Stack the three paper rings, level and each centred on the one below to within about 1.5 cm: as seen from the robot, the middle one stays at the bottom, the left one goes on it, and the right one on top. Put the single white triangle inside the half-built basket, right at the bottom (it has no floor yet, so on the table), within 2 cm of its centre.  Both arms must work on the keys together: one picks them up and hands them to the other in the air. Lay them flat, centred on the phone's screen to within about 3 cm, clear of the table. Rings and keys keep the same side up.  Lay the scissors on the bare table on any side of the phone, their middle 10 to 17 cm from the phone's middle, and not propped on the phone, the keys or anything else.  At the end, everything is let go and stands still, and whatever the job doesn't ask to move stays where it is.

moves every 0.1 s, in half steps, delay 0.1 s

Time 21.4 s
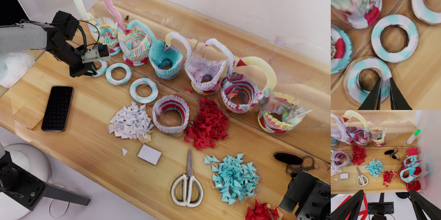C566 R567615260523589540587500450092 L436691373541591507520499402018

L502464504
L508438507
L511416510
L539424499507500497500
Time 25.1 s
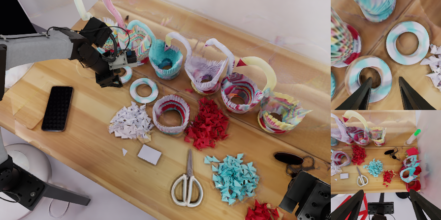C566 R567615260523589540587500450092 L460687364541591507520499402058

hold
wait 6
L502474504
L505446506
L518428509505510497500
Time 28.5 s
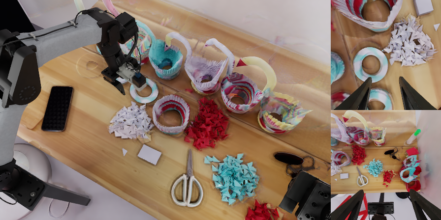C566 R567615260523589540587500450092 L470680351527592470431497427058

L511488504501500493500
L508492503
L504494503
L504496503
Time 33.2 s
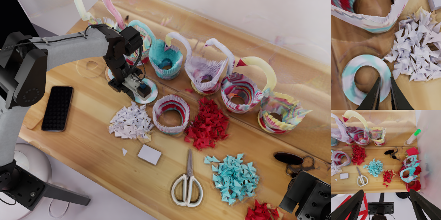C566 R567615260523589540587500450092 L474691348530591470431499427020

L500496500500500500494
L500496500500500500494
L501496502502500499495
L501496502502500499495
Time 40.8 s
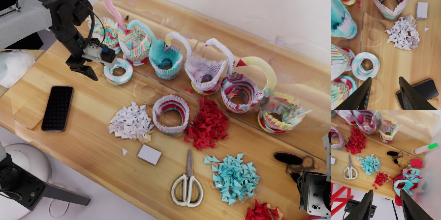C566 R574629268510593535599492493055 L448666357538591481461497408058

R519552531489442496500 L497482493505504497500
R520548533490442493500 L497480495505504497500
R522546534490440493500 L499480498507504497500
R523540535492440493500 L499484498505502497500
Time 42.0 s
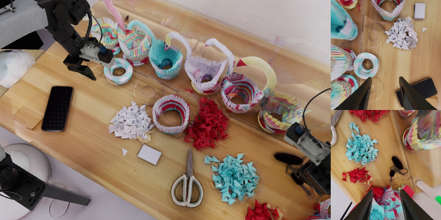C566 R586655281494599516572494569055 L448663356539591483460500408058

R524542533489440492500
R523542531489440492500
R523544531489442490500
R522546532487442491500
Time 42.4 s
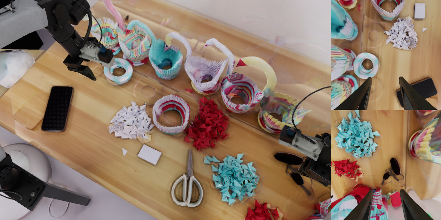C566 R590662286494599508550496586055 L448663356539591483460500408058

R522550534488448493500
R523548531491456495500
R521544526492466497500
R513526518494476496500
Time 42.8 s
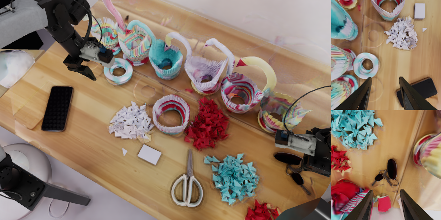C566 R594670290495600502531500595055 L448663356539591483460500408058

R508522518496484497500
R507518519499490498500
R506522517499492498500
R506524517
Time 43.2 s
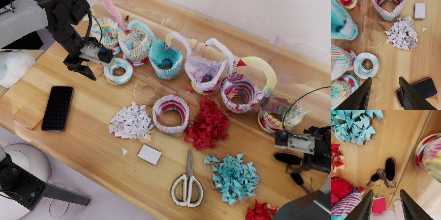C566 R595673291495600500526501596055 L448663356538591483460500408058

R505522515
R507520519
R507518519
R507518519
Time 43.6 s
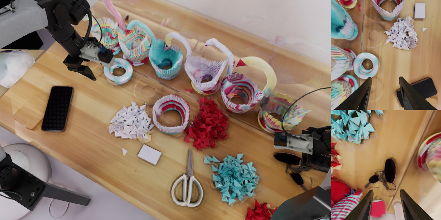C566 R596676292495600499526502597055 L448663356538591483460500408058

R505514515
R502510514
R501506513
R501504513
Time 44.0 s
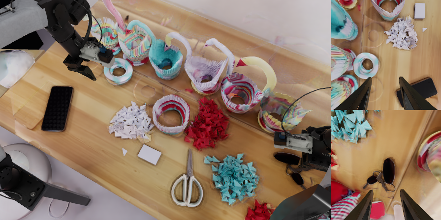C566 R596677293495600499525502597055 L448663356538591483460500408058

R501506511
R501506511
R499506507
R500504504
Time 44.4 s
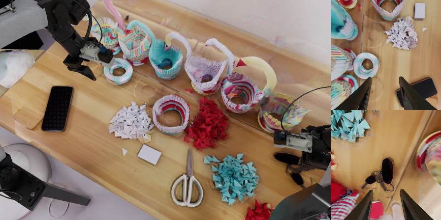C566 R596678294495600499524502597055 L448663356538591483460500408058

hold
hold
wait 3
R494508501
R487516501
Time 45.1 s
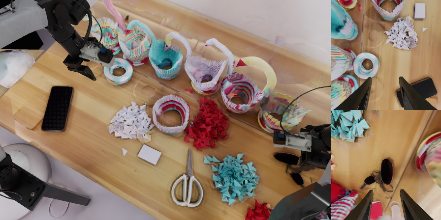C566 R597678294496600500524501597055 L448663356538591483460500408058

R474526497499498503500
R463534491495498504500
R460528490
R464514493499500503500
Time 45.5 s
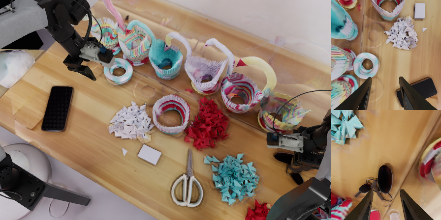C566 R594687296495600499521502598055 L448663356538591483460500408058

R472494493
R483486497
R488486499505504497500
R488490497504504498500
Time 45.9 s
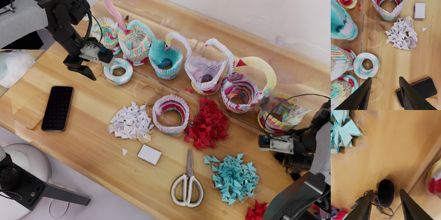C566 R591691296495600498519503598055 L448663356538591483460500408058

R487488495
R489482496
R489488496
R491492495
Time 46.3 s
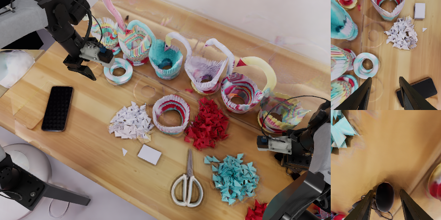C566 R591692297495600498519503598055 L448663356538591483460500408058

R491498495
R490498493
R489498492
R489498490
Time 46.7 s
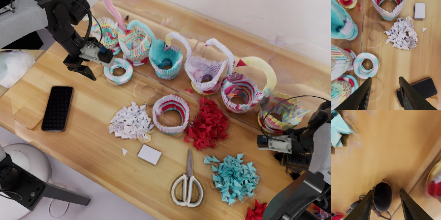C566 R591692297496600499519501598055 L448663356538591483460500408058

R489498490
R489498490
R489498490
R489498490
R489498490
R489496490
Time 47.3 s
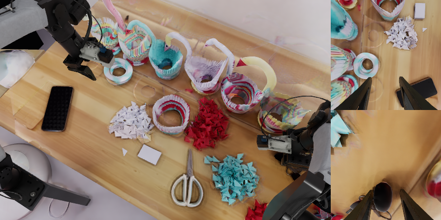C566 R591692297497600500520501598055 L448663356538591483460500408058

R489496492
R493498494
R494498496
R495498498
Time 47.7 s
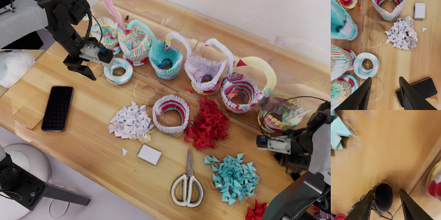C566 R591692297497600500521501598055 L448663356538591483460500408058

R495498498
R497498499
R497498499
R497498499501500502460
R498496501500500500460
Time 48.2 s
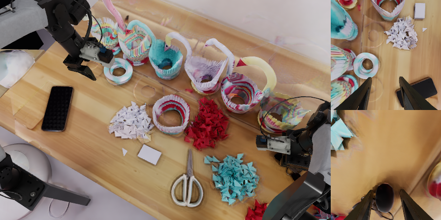C566 R590692297496600500521501598034 L448663356538591483460500408058

R500496500500500500481
R503496501502500499487
R503496501502500499487
R503496501502500499487
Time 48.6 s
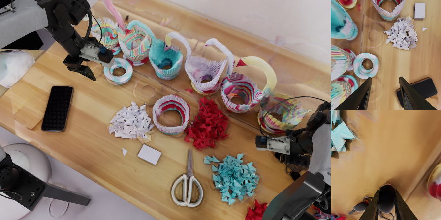C566 R590692296495600499521502598029 L448663356538591483460500408058

R503496501
R503496501
R503496501
R501496502
R503496501
R504496503
R504496503
R504496503
R504496503
R504496503
R502496504
R502496504
R502496504
R501496502
R501496502
R501496502
R503496501
hold
R503496501
R501496502
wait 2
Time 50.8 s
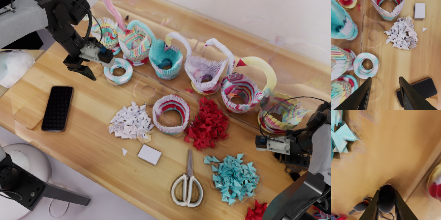C566 R590692296495600500521501598029 L448663356538591483460500408058

hold
R499474498 L499500487500494496495
R498446496 L500498476501490493495
R484428485 L499488465501484488494
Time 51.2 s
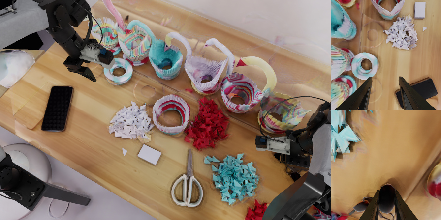C566 R588690295493600497521504598029 L447668354537591481461497408054

R476422482506500495490 L505462464505480482500
R462426467 L507450464508478479500
R463462469 L509458472505482482500
R446484474493510503490 L509464463502480481500
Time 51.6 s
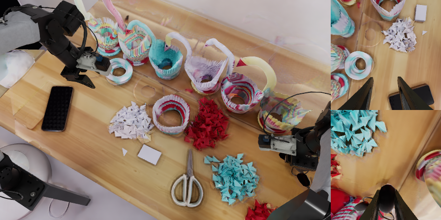C566 R586674292498600504521497598029 L446666349544589487470501404052

R430494478492522506490 L511468453503476479500
R441498483492522506490 L508468456500480482500
R440494495496534502490 L511462453501478479500
R434498500496544502490 L511464453502476477500
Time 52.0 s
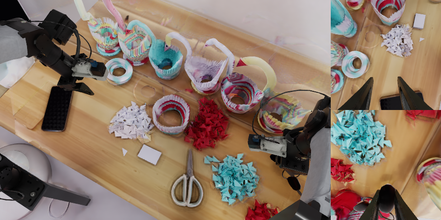C566 R577672290497600502529499596029 L446665344551586495481505402052

R418504503495554503490 L508468437500472476500
R414504514495558503490 L510464436501470473500
R418506514495562503490 L507466435499468474500
R420508513496564502490 L507470435496466473500
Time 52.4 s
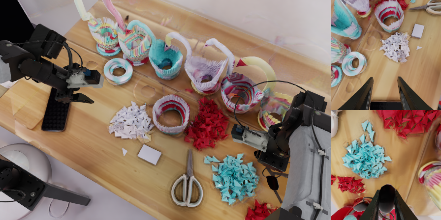C566 R563670292497600502549500587029 L446663334560580505495510401052

R421508510496566502490 L506472438497466475500
R421508510496566502490 L502476439495464476500
R421506510496566502490 L498478444496462478500
R422508512494568501490 L495480447496460478500
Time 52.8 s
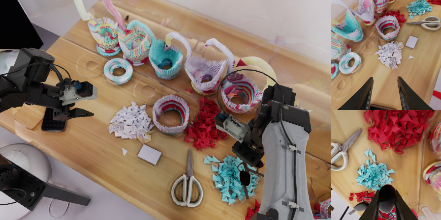C566 R549669295497600503571500570029 L447660323569571515511510401052

R422508512494568501490 L495482452497460479500
R424508511496568500490 L494484454497458479500
R425506511496568500490 L493484457499458478500
R425504511495568498490 L490484460499454478500
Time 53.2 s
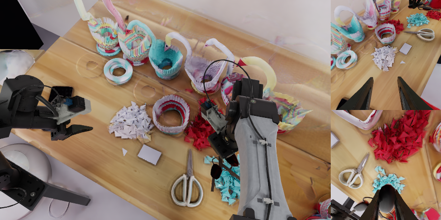C566 R535669298497600503588501547029 L448659311573564524524509403052

R426504512496566497490 L491482467501452478500
R428502516496566497490 L490482474500450476500
R427502519496564497490 L492484482502446475500
R425500524498560496490 L494482487503444472500
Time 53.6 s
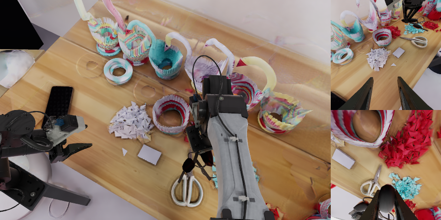C566 R523668300497600504597502525029 L448658301576557531534506406052

R448510520496546495490 L490484507501450479500
R448518520493532494490 L492482517501454479500
R441526521493520494490 L499484512504460480500
R426530521493514494490 L505490496505466482500
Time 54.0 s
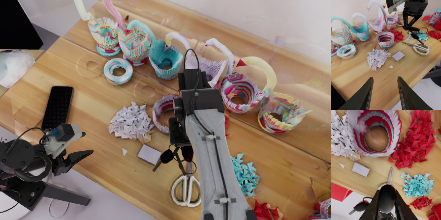C566 R512665302497600506600502507029 L449657297574552543549503413052

R444528517493510494490 L499492503504470485500
R446528516493510494490 L510492502503474488500
R445528519493508494490 L520490495503480488500
R442530518492508493490 L526494485502486490500
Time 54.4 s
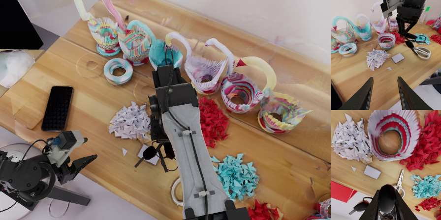C566 R500664304497600505600503504029 L452660293571550550556503417052

R444532517492506493490 L527482487500488487500
R465532514492506493490 L522470494499488485500
R475530514495506494490 L524464495499490485500
R480530514495506494490 L527460496500492482500
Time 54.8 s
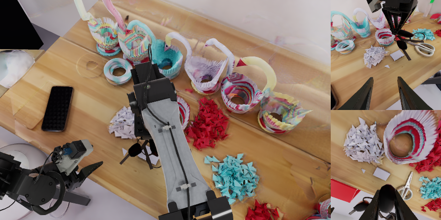C566 R491664306497600505600503504029 L454664291568551552558505419052

R479532512494506492490 L527462496499492483500
R478534510494504492490 L523466498499494485500
R483534510494504492490 L524464495499494485500
R485534509494504492490 L524464495500494487500
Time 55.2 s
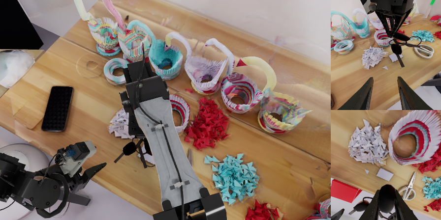C566 R488664306497600505600503503029 L456664290568551552559504419052

R485532511494504492490 L524464495500494487500
R485534509494504492490 L522462496499494485500
R491534509494502492490 L519462498501496484500
R497534508494502492490 L517462499501496484500
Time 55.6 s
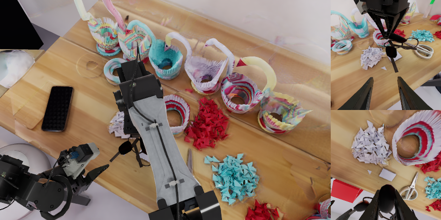C566 R485664307497600505600503503029 L458664289568551552559504419052

R502534508494502492490 L513464500500494487500
R502534508494504492490 L512466501501494488500
R503536505494504492490 L512466501501496488500
R503536507494502492490 L512464501501496488500
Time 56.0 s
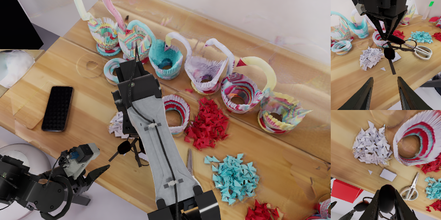C566 R485664307497600505600503502029 L458663289569550553559503420052

R502532504494502492490 L508470503502496490500
R500520504496500495490 L505478502501498493500
R499504503 L503486501
R499496503 L503492501
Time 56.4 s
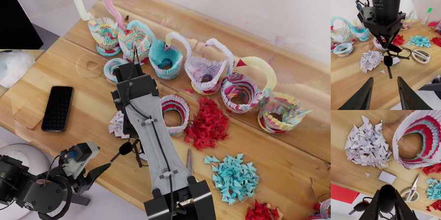C566 R485668308500600503600500502029 L459660289570547554561502420052

hold
hold
hold
L509506505500498500500
L520510510500496500500
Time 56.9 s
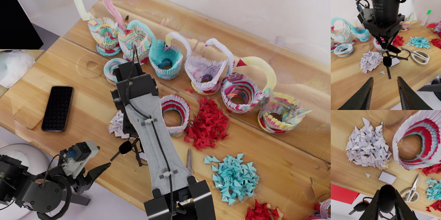C566 R485668308500600503600500502029 L460659289571546554561500421052

L532522516501494502500
L536530525501492506500
L525528519502496508500
L523528516502500508500
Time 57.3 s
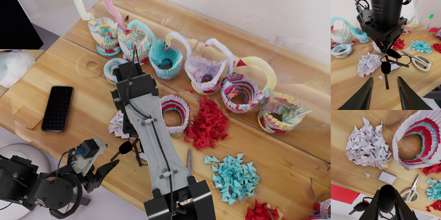C566 R485668308500600503600500502029 L465661292569544557564499423052

L522524514501502506500
L520528515500502509500
L517526512500502509500
L514522507499504507500
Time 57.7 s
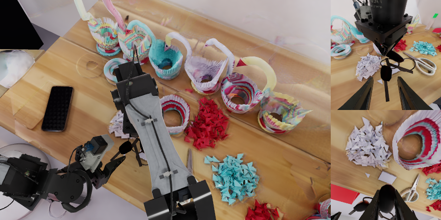C566 R485668308500600503600500502029 L469663294568544559566499425052

L511522506499504507500
L512522507499504507500
L513524509500504509500
L513522509501504506500
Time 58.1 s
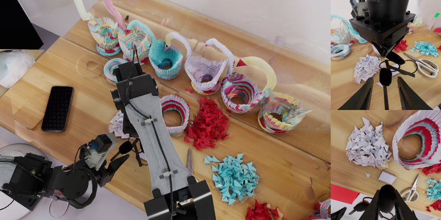C566 R485668308500600503600500502029 L471664296568544559566499425052

L510520507501504506500
L504520503500504509500
L501518502500504509500
L501516502499504507500
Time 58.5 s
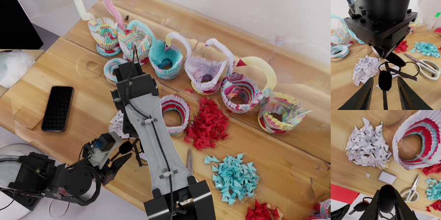C566 R485668308500600503600500502029 L472664296568544559566499425052

L498518501499504507500
L498518501499504507500
L498516501501502506500
L498512501
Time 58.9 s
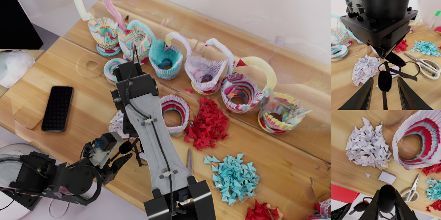C566 R485668308500600503600500502029 L472666296568546558565500424052

L498508501
hold
hold
hold
L498502501500500500463
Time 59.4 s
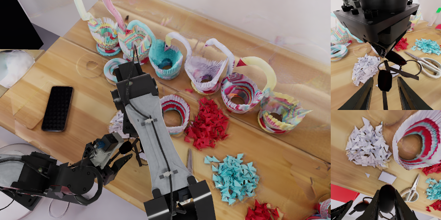C566 R485668308500600503600500502029 L472666296567546558565501424052

L498502501500500500463
L497502499500500500482
L497504499500500500486
L497504499500500500486
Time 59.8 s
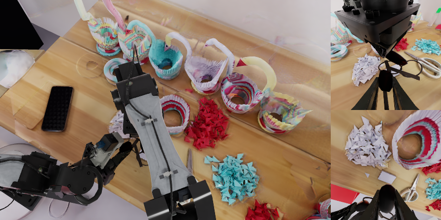C566 R485668308501600502600499502029 L472666297567546558565501424029

L497504499500500500486
L497504499
L496504500
L497504499
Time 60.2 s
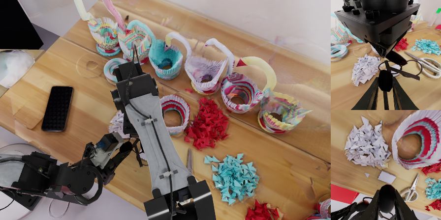C566 R486668308501600502600499502029 L472666297567546558565501424029

L496504500
L497504499
L497504499
L498504501
L496504502
L496504502
L497504499
L497504499
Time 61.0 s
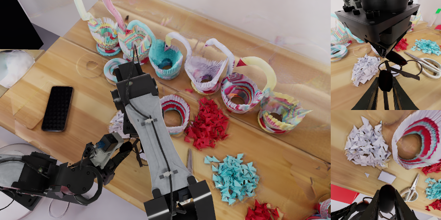C566 R486668308501600502600499502029 L472666297568546558565501424029

L498502501
L496502502
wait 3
R500500500500500500528
R500500500500500500528
R500500500500500500517
L513484499
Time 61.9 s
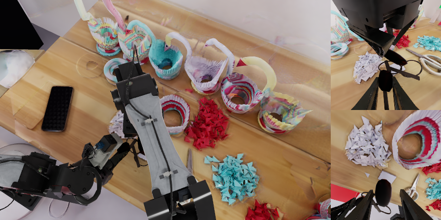C566 R485668308501600502600499502055 L470669297566548558565503424029

L513484499
L513484499
L513484499
L513486499
L511486499
L508490498
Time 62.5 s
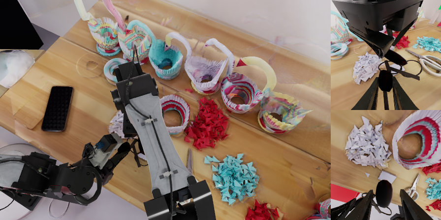C566 R485668308501600502600499502055 L471668297567547558565501424029

L504494498
L502496499
hold
hold
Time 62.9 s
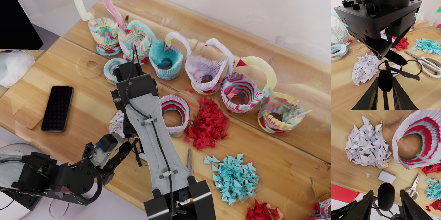C566 R485668308501600502600499502055 L472667297567546558565501424029

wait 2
R504492514505500502500
R507482525508500503500
R515468542515500504500
R525462553519500507500
R550472545517502503500 L483488488
